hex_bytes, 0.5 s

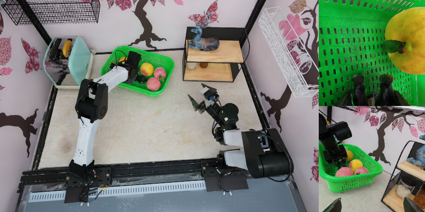R 160 700 460, -59 -4 81, 79 -27 55, 77. L -180 850 676, -17 81 56, 39 -47 79, 50. Camera 882, -1 88 48, 100 1 0

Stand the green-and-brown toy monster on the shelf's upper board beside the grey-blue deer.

83C77E81C8558327C430E84376C75D8D96FA8B0EB8
